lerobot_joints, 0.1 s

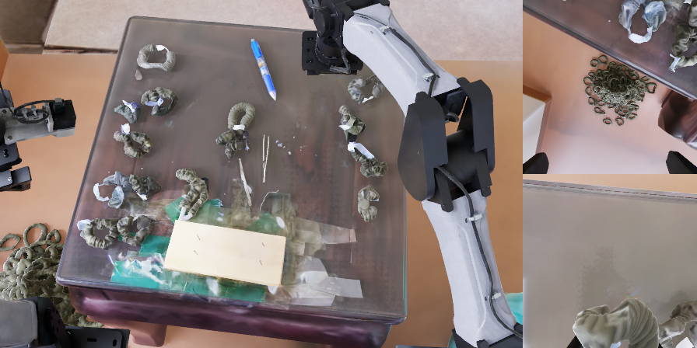R joints 26 143 131 -58 13 22, 523 -99 58, 38 -6 -92, 1 -100 6, 39. L joints 14 80 71 -72 2 81, 253 372 159, 13 0 -99, -91 -39 -12, 92. Camera -88 -7 843, 44 3 -90, 5 -100 0
{"right_j1.pos": 25.5, "right_j2.pos": 143.2, "right_j3.pos": 131.1, "right_j4.pos": -58.1, "right_j5.pos": 13.1, "right_j6.pos": 22.0, "right_grip.pos": 42, "left_j1.pos": 13.9, "left_j2.pos": 80.3, "left_j3.pos": 70.8, "left_j4.pos": -72.5, "left_j5.pos": 2.2, "left_j6.pos": 81.1, "left_grip.pos": 100}

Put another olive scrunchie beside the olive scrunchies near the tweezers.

{"right_j1.pos": 21.6, "right_j2.pos": 144.9, "right_j3.pos": 136.4, "right_j4.pos": -57.6, "right_j5.pos": 8.8, "right_j6.pos": 16.8, "right_grip.pos": 38, "left_j1.pos": 13.9, "left_j2.pos": 80.3, "left_j3.pos": 70.8, "left_j4.pos": -72.5, "left_j5.pos": 2.2, "left_j6.pos": 81.1, "left_grip.pos": 100}
